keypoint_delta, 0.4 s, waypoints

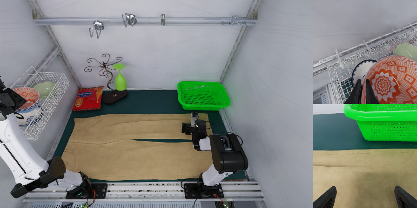R 231 816 530, -9 50 86, 100 7 6, 91. L -556 403 336, -70 57 43, 47 -8 88, 9. Camera 867, 0 76 65, 100 -1 0

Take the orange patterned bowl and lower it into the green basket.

R478462498499504495488505499 L565488517507472529509472548
